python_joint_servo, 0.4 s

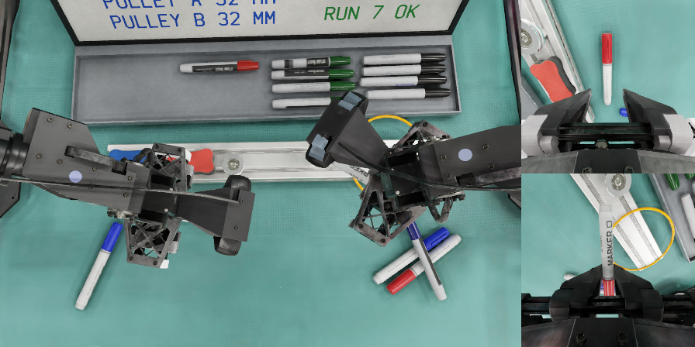R joints 9 0 30 -4 63 45, -38 -165 105, 8 -4 -100, 83 -55 9, 12. L joints -11 8 28 0 54 -1, -62 132 67, 0 0 -100, -98 18 0, 45. Camera -130 1 681, 20 0 -98, 0 -100 -1
right.servo_j([0.165, 0.000, 0.529, -0.067, 1.096, 0.786])
right.gripper.move(0.012)
left.servo_j([-0.196, 0.145, 0.483, 0.007, 0.945, -0.016])
left.gripper.move(0.045)

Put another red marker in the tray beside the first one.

right.servo_j([0.062, 0.115, 0.377, -0.109, 1.118, 0.606])
right.gripper.move(0.000)
left.gripper.move(0.046)
